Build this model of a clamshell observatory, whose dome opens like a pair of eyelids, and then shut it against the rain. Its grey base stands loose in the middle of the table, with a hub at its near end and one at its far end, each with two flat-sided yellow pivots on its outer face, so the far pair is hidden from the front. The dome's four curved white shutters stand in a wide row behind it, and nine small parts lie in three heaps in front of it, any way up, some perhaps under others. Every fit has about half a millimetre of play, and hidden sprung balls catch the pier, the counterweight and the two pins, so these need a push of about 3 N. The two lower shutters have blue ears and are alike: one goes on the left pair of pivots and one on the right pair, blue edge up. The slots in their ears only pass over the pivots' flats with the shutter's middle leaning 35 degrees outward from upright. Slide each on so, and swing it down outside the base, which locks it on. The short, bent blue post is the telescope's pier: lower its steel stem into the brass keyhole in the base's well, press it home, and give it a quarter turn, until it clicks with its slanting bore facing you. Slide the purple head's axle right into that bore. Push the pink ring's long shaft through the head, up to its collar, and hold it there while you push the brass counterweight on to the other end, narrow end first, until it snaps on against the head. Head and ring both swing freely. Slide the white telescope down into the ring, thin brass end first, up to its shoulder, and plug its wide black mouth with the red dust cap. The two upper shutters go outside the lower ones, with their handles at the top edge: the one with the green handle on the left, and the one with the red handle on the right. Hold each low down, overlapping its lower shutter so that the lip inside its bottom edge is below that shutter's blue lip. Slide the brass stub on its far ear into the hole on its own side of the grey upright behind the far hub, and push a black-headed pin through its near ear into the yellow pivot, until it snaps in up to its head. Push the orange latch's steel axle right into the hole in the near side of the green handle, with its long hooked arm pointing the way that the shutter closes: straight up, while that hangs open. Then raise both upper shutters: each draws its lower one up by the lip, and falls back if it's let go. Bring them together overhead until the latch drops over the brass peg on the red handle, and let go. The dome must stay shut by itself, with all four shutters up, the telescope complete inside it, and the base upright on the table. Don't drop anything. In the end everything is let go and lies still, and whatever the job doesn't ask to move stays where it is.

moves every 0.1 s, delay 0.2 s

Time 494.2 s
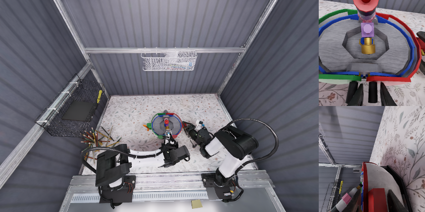C551 R544678354451514586518598495050 L517675323502549587599486505023

R506490497504500503511 L502500498
R506493497504501502500 L501499498501500500500
R506494497503501502500 L501499492
R505494497503501501500 L501499485
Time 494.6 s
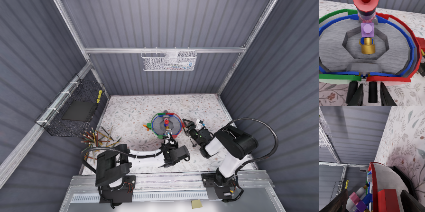C551 R544675354450509586514599498080 L517675323502549587599486505023

R506495497503501501500 L502500480
R506495497503501501500 L502501477
R505495497503501501500 L503502479
R505495497503501501500 L501503483499503504500
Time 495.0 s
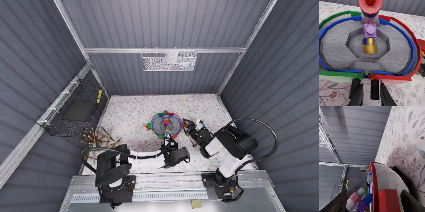C551 R544675354450509586514599498080 L516675322500547588599485507023

R506495497503501501500 L498504486499503507500
R506495497503501501500 L499505488498503507500
R505495497503501501500 L497507489498504509500
R506495497503501501500 L495508489498504511500
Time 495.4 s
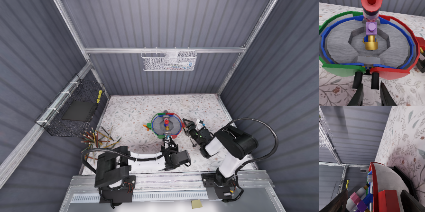C551 R544675354450509586514599498080 L516674319500546589599487507023

R506495497503501501500 L494509490498504511500
R505495497503501501500 L493509491499504512500
R505495497503501501500 L492510493499504512500
R505495497503501501500 L493510492498504512500
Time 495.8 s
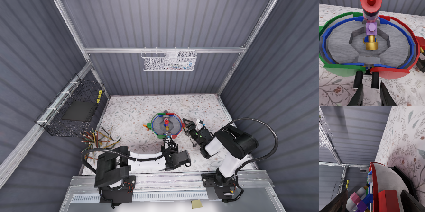C551 R544675354450509586514599498080 L516674319499546589599488507023

R506495497503501501500 L493510491498504511500
R506495497503501501500 L494510491498504510500
R505494498504501501500 L494510491498504510500
R504493498504501501500 L493510491498503510500
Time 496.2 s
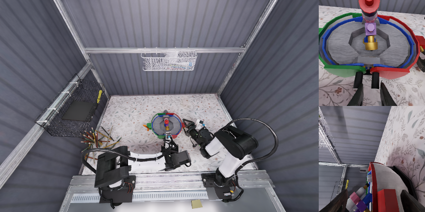C551 R544676354450509586514599498080 L516674319499546589599490506023

R504492499504501501500 L494510491498503509500
R504492499504501501500 L494510491498503509500
R504493498504501501500 L494510491498503509500
R504493499504501501500 L493510491498503509500
R504492499504501501500 L494510491498503509500
R504492499504501501500 L494510491498503509500
R504493499504501501500 L494510491498503509500
R504493499504501501500 L493510491498503509500
R504492499504501501500 L494510491498503509500
R504493498504501501500 L493510492498503509500
R504492499504501501500 L493510493498503509500
R504493499504501501500 L493510493498503509500
R504493499504501501500 L493510492498502508500
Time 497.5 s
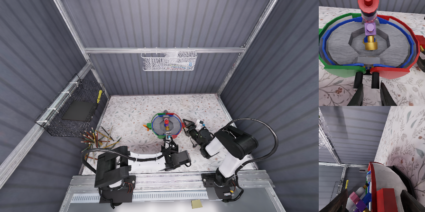C551 R544676354450509586514599497080 L516674319499546589599491506023

R504493498504501501500 L493510492498502508500
R504492499504501501500 L493510492498502508500
R504493499504501501500 L493510493498502508500
R504493499504501501500 L493510493498502508500
R504493499504501501500 L493510493498502508500
R504493499504501501500 L493510492498502508500
R504492499504501501500 L493510492498502508500
R504492499504501502500 L493510493498502508500
R503491499504500502500 L492510494498502507500
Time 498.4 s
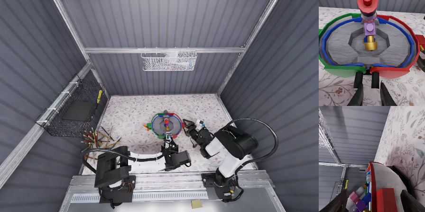C551 R545676354451510586515599497080 L516674319499546589600492505023

R503490500505500502500 L493510494498502507500
R502490500505500502500 L493510494498502507500
R501490499505500502500 L493510494498502507500
R500490499505500502500 L493510494498502507500
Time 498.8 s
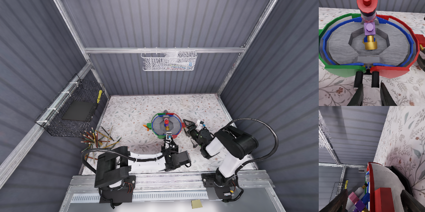C551 R545676354451510587515599497080 L516674319499546589600492505023

R501490499505500502500 L493510494498502507500
R501490499505500502500 L493510495498501507500
R500490499505500502500 L493509496498501506500
R500490499505500502500 L493509497498501505500
R500490499505500502500 L494508497498500504500
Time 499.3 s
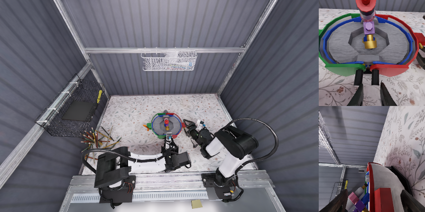C551 R545676354451510587515599496080 L516674318499545589600494504023

R501490499505500502500 L499505500
R501490500505500502500 L506500501499500496500
R501489500505500502500 L509499502500500494500
R500489500505500502500 L510499502500500494500
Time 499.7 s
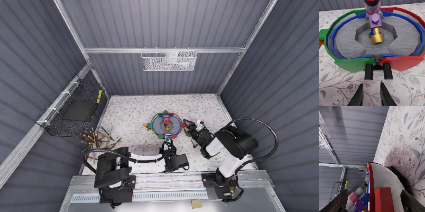C551 R545676353451511587515599496080 L511677317495547588600504503023

R500489500505500502500 L510499502500500494500
R506489491502500500500 L513499502500500492500
R511488482499500499500 L517499502499501489500
R515487475497500497500 L517499502499501490500
R516496474493499495500 L516499502499501490500
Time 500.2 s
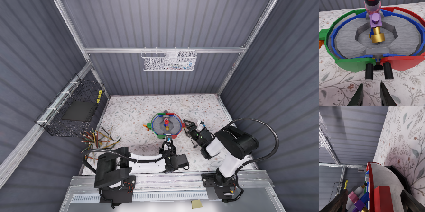C551 R546675352451510587514599497080 L511677317495547588600504503023

R514512476490497489500 L513499502499501492500
R513523477489495484500 L511500502499500493500
R510527480492492479500 L510500502499500494500
R507530481494490475500 L509500502499500494500
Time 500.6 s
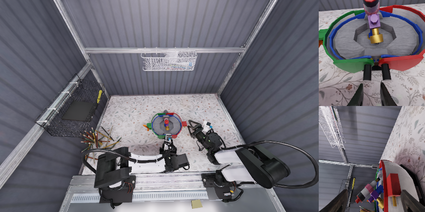C551 R552664345452504587514599504080 L512677317496547588600503503023

R504533483496488473500 L508500502499500495500
R502532483497487473500 L508500503499500495500
R501531484499486473460 L508499504499500495500
R500529485501485474460 L508498506500500494500
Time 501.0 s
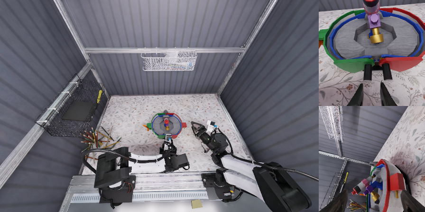C551 R556663342448507585531594511080 L512677317496547588600504503023

R499527487503484475460 L508497506501499494500
R498524489505484476460 L509496506501499493500
R497521490507483478468 L510495506502499492500
R496519492509483479492 L509495507502499492500
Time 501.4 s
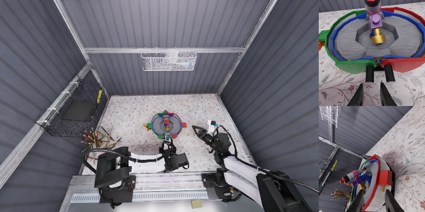C551 R559666340443513581550583523020 L511677317495547588600505503023

R496518495510483481500 L510495506502499492500
R495513497513482482500 L510496505501499492500
R495508500516481484500 L512497502500500492500
R494504502518481485500 L513499500499501492500
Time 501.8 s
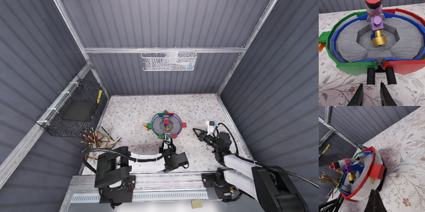C551 R559672339435517574561570537000 L511676318494546589600506504023

R493504504519481486500 L513500497499501492500
R493505504520480487500 L513501493498501492500
R494507505520480488500 L513501491498501492500
R494508505520480489500 L513501489498501492500
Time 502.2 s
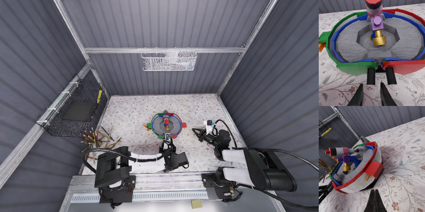C551 R559674340427515567563553557000 L511676318494546589600506504023

R493508505520480490500 L513498487498500492500
R492510506519480491500 L513496487499500492500
R492513506518480493500 L513495491499500491500
R493515506517480494500 L514494496500499491500
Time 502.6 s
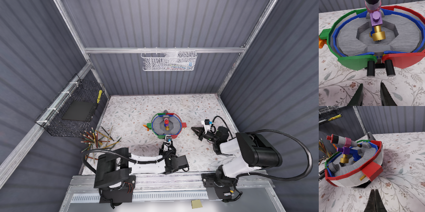C551 R558677344418511557557532576000 L511677315495547588600507502023

R492517506516480496500 L514494499500499491500
R491517507515480497500 L515494500500499490500
R485516506511483498500 L515494500500499490500
R482513504506487499500 L515494500500499490500
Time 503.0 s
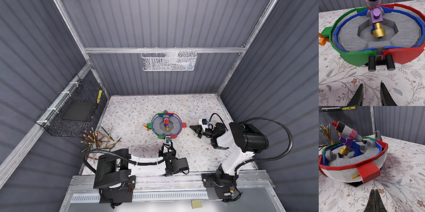C551 R556680349410506544544510589000 L510677313494547588600507502023

R482511500501490500500 L516494500500500490500
R482509498497493501500 L516494500500500490500
R484509499494495501500 L516494500500500490500
R486509500492496501500 L516494500500500490500
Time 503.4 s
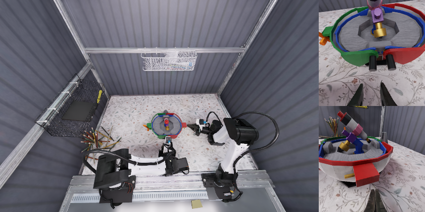C551 R552682352406502535535495594000 L510677313494547588600507503023

R487510502491498501500 L516494500500500490500
R488510503490499501500 L516494500500500490500
R488511503489499501500 L515495500500500491500
R488510503490499501500 L512497500500500493500
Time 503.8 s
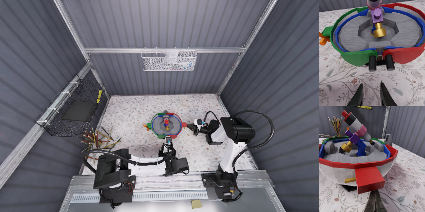C551 R549682352405501532531491595000 L510677313495547588600506503023

R491510503490499501500 L507499499499500496500
R494511502489500500500 L504501499
R496510501489500500500 L504501499
R497510501489500500500 L503502499
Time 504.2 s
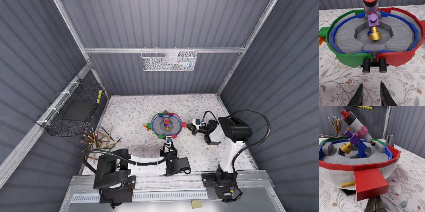C551 R546682352405501531531491595000 L513675313497547588600501503023

R496510501489499500500 L503502499
R496510500489499500500 L503502499
R496510500489499500500 L503502499
R496510500489499500500 L503502499
R496510500489499500500 L502503499
R496510500489499500500 L502503499
R497509500490500500500 L502503499
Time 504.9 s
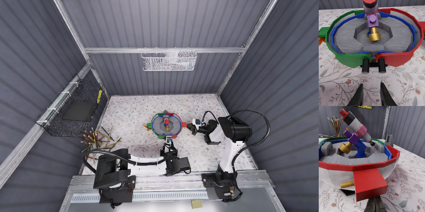C551 R546682353405501531531491595000 L513675313497546588600500503023

R498509499491500500500 L502503499
R499507499492500500500 L502503499
R500506499493500501500 L502503499
R500506499493500501500 L502502499
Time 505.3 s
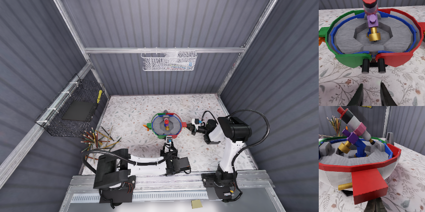C551 R546683353405502531531494595000 L513675313497546588600500503023

R500505499494500500500 L502501499
R500505499494500500500 L502501499
R500506499495500500500 L501501499
R500505499495500500500 L501502499
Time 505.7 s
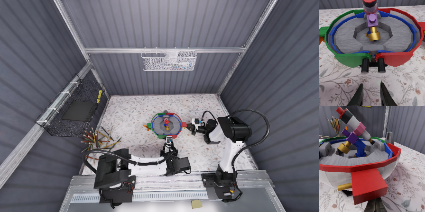C551 R546683353405502531531496595000 L513675313497547588600500503023

R500505499495500500500 L501502499
R500505499495500500500 L501502499
R500505499495500500500 L501502499
R500505499495500500500 L501502499
R500504499496500500500
R500503499497499500500
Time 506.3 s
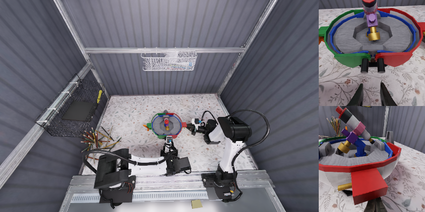C551 R546684353405503531531497595000 L514675313497547588600500503023

hold
hold
hold
hold
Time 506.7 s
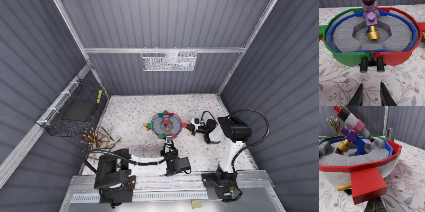C551 R546685353405504531531499595000 L514676313498548588600500503023

hold
hold
hold
hold
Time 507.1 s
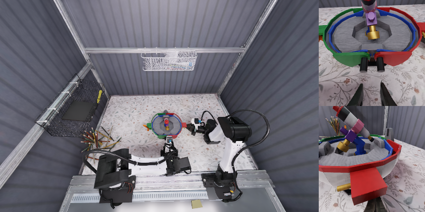C551 R546685353405504531531500595000 L514676313498548588600500503023

hold
L489494497494503500478
L479489494487506500478
L469483492481509499492
L464480493478510499500
L462487494477512499500
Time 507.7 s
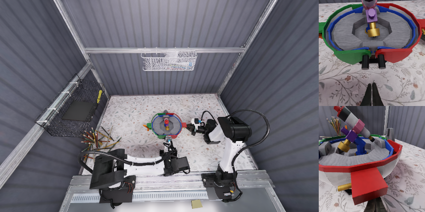C551 R545685353405504531531500595000 L512674312501553585600498500000

L462495492476514500500
L462500492476515498500
L465500493477516495500
L468500495481517490500
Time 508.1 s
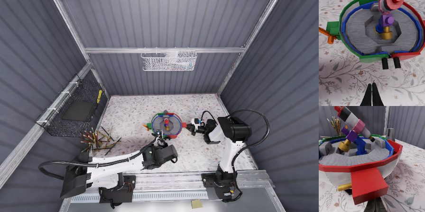C551 R545685353405504530530500595000 L502667312510567574599490495000

L470501495484518487500
L475502498490519483500
L480501501496519480500
L487502505503520479500
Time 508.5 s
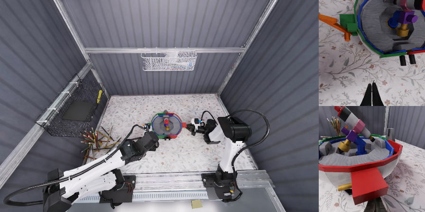C551 R545685353405504530530500595000 L486665314524578557597477491000

L494498510510521478500
L499496514517522478500
L502493518523522479500
L504491520528522482500
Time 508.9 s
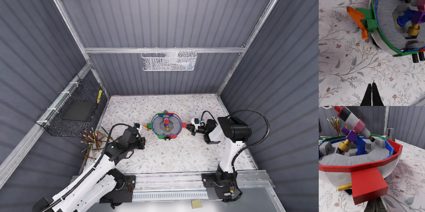C551 R545685353405504530530500595000 L476669316539576552592462487000

L505488522531522484500
L505486523534522486500
L504485524536522488500
L504487523536522491500
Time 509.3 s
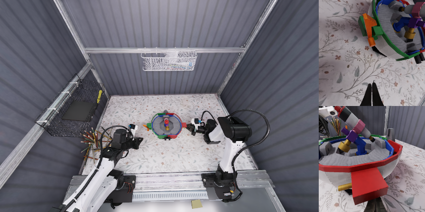C551 R545685353405504530530500595000 L470675321557559557581451470000

L503485523538522493500
L504482524541522494500
L504481523542522496500
L505479523543523497500
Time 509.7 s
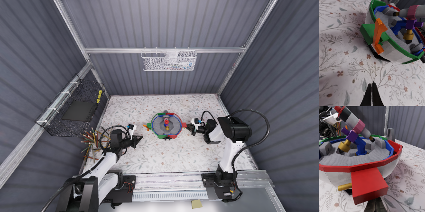C551 R545685353405504530530500595000 L468681328569544557572450452000

L505477523543522498500
L505478525543522498500
L504477527543522499500
L505479526541522499500
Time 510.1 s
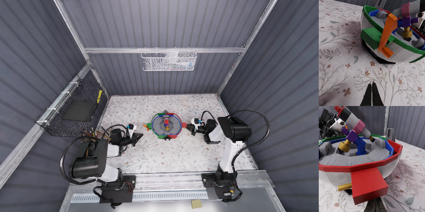C551 R545685353405504530530500595000 L468686334580529553561459432000

L507482522539521499500
L513485516532518500500
L516487510526515500500
L516485505521511500500
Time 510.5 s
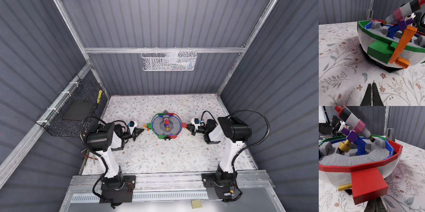C551 R545685353405504530530500595000 L469686344588513546547479415000

L516487502516509500500
L513489500511506500500
L512490500508504500500
L510492501506503500500
